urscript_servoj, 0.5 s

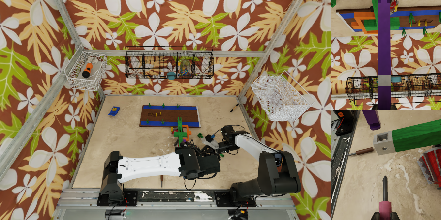R joints 3 84 45 -56 -64 -80, 200 -139 116, -10 89 -45, 97 -2 -26, 11. L joints -82 101 97 -74 -58 107, 191 -29 255, 85 0 -53, 2 100 4, 12. Camera -109 64 874, 63 0 -78, 0 -100 1
servoj([0.0594, 1.4680, 0.7869, -0.9709, -1.1107, -1.3903]) # right
rq_move(225) # right
servoj([-1.4363, 1.7675, 1.6992, -1.2940, -1.0101, 1.8662]) # left
rq_move(223) # left

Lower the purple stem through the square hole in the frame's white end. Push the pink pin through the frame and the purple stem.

rq_move(255) # right
servoj([-1.4371, 1.7533, 1.6430, -1.2065, -1.0345, 1.8571]) # left
rq_move(255) # left
